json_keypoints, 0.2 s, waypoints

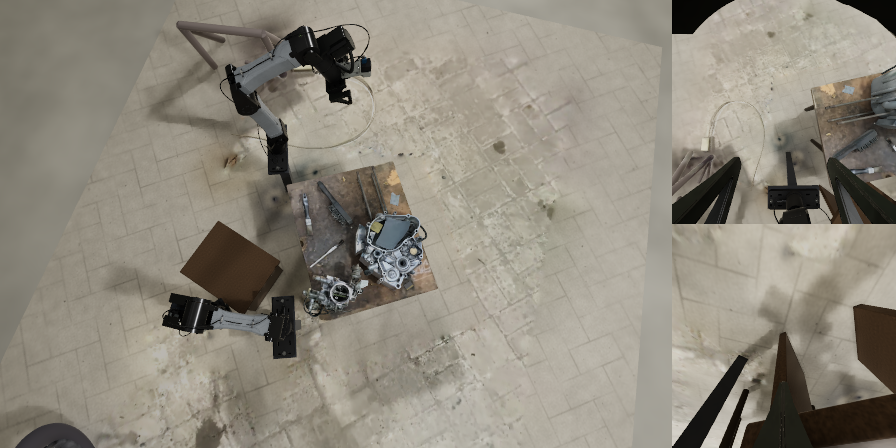R -250 -277 264, 1 -1 -100, -51 86 -1, 0. L 272 379 759, 49 -2 -87, -2 -100 1, 92. Camera 180 -331 1798, 2 25 -97, 100 -7 0
{"right": {"points": [-251.0, -276.6, 383.8, -244.4, -286.0, 263.9, -254.6, -268.9, 263.7]}, "left": {"points": [213.4, 380.7, 863.3, 271.2, 322.4, 759.3, 273.6, 434.6, 758.4]}}

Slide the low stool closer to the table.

{"right": {"points": [-251.0, -280.0, 385.0, -244.3, -287.9, 265.0, -254.7, -270.8, 264.9]}, "left": {"points": [213.4, 380.7, 863.4, 271.2, 322.4, 759.4, 273.7, 434.6, 758.5]}}
